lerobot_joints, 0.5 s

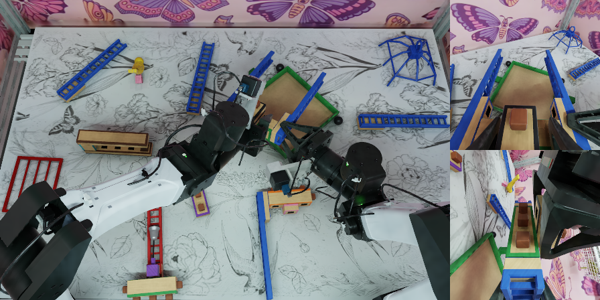R joints 16 95 23 63 -26 -84, 361 -120 141, 72 68 -15, 23 -3 97, 31. L joints -46 105 67 11 -10 -12, 390 -61 167, 73 -50 -46, -52 -85 11, 53. Camera 3 2 866, 40 0 -92, 0 -100 0
{"right_j1.pos": 16.1, "right_j2.pos": 95.3, "right_j3.pos": 22.9, "right_j4.pos": 62.7, "right_j5.pos": -26.4, "right_j6.pos": -84.3, "right_grip.pos": 34, "left_j1.pos": -46.2, "left_j2.pos": 105.4, "left_j3.pos": 66.6, "left_j4.pos": 11.2, "left_j5.pos": -10.3, "left_j6.pos": -12.2, "left_grip.pos": 58}

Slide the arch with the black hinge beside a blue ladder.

{"right_j1.pos": 16.1, "right_j2.pos": 95.3, "right_j3.pos": 22.9, "right_j4.pos": 62.7, "right_j5.pos": -26.4, "right_j6.pos": -84.3, "right_grip.pos": 0, "left_j1.pos": -45.3, "left_j2.pos": 105.5, "left_j3.pos": 66.4, "left_j4.pos": 11.9, "left_j5.pos": -9.3, "left_j6.pos": -11.3, "left_grip.pos": 59}
